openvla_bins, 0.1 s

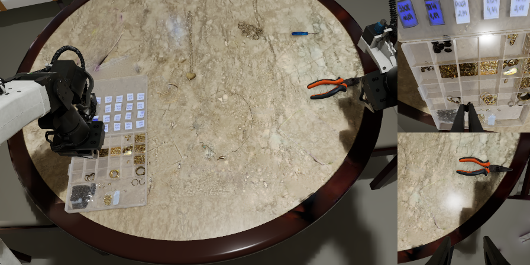R 338 -73 660, -4 12 99, 95 -30 7, 40. L -244 50 773, 10 50 86, 100 -5 -8, 5. Camera 727, -9 -50 -86

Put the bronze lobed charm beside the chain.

128 128 128 128 128 128 109 137 127 127 129 131 133 5
